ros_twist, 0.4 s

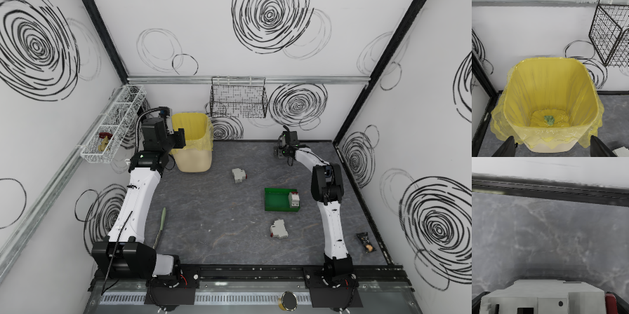R 630 -214 35, 65 4 -76, 7 -100 0, 90. L 435 301 375, 93 -1 -37, -1 -100 0, 59. Camera -130 64 888, 65 0 -76, 0 -100 0

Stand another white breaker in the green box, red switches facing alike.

right_twist: {linear: {x: 0.000, y: 0.002, z: -0.002}, angular: {x: 0.00, y: 0.00, z: 0.00}}
right_gripper: {position: 0.090}
left_twist: {linear: {x: 0.000, y: 0.000, z: 0.000}, angular: {x: 0.00, y: 0.00, z: 0.00}}
left_gripper: {position: 0.058}
